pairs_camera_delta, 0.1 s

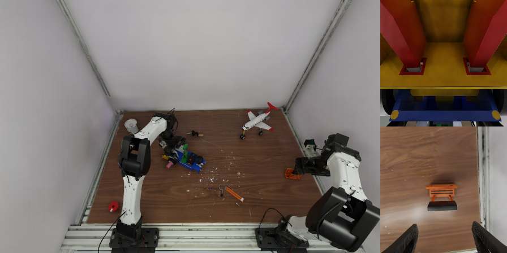R 517 196 790, 9 42 90, 99 5 -13, 74. L -47 149 932, 46 75 48, 52 -66 54, 72. Camera 879, -4 -64 -77

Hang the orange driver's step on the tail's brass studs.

R: position x=-2 y=+0 z=+5 rotation rx=+0.3 ry=-1.6 rz=+0.8 grip=-1 | L: position x=+0 y=+0 z=+0 rotation rx=+0.1 ry=+0.1 rz=+0.1 grip=-10
